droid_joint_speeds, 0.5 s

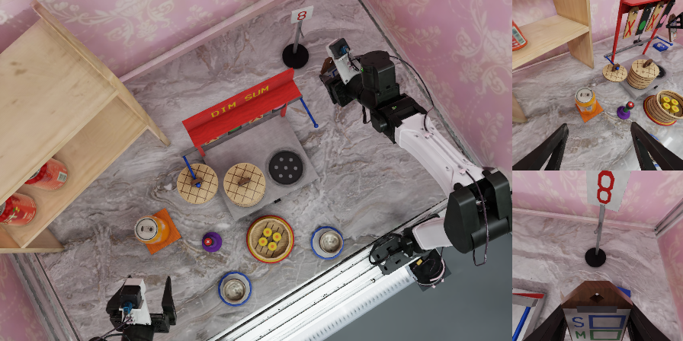R joints -6 92 60 -9 -7 -11, 451 -335 164, 77 3 -64, 10 -99 7, 64. L joints 15 42 44 -43 39 28, 239 260 240, 73 -46 -51, -53 -85 0, 76. Camera 186 39 1144, 15 -9 -98, -51 -86 0

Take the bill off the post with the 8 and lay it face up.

[-0.02, 0.44, 0.46, -1.21, 0.22, -0.27, 0.46, 0.00, 0.00, 0.00, 0.00, 0.00, 0.00, 0.18]
